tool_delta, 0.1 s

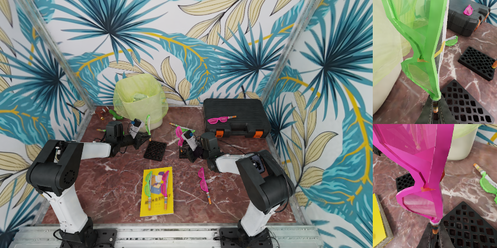R -6 717 407, -74 48 47, 59 12 80, 9. L -194 716 478, 76 41 50, 60 -16 -78, 9. Camera 793, 1 79 62, 100 -1 0

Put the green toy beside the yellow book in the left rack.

R486503509500499500491 L488495507500500500491
